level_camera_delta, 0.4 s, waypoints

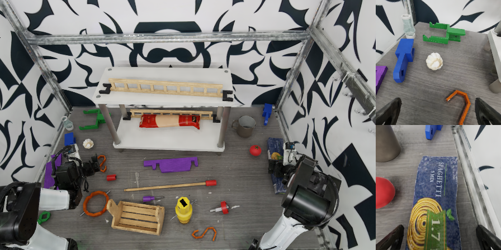R 401 856 493, 6 61 79, 100 -1 -6, 93. L -443 813 485, -20 40 89, 97 -6 24, 93. Camera 889, 0 77 63, 100 1 0

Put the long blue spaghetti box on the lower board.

R496510496498499502500 L500500500
